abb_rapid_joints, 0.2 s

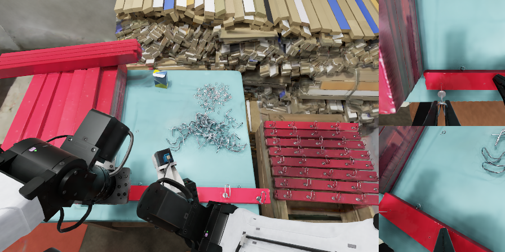R joints 67 93 31 11 18 41, 182 73 29, 52 44 -74, 41 -88 -24, 0. L joints -23 63 37 -55 -4 -23, 172 168 76, 16 1 -99, -1 -100 -1, 11. Camera 56 5 569, 48 1 -88, 1 -100 0
T_ROB_R: MoveAbsJ [67.4,92.6,30.8,11.1,18.0,40.8], vmax, fine, tool0;
T_ROB_R: g_MoveTo 0.0;
T_ROB_L: MoveAbsJ [-23.4,63.3,36.9,-55.5,-3.7,-22.8], vmax, fine, tool0;
T_ROB_L: g_MoveTo 10.8;

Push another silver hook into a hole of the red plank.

T_ROB_R: MoveAbsJ [67.4,92.8,31.4,9.2,17.6,40.6], vmax, fine, tool0;
T_ROB_L: MoveAbsJ [-23.3,64.0,36.5,-54.7,-3.6,-22.7], vmax, fine, tool0;
T_ROB_L: g_MoveTo 0.0;
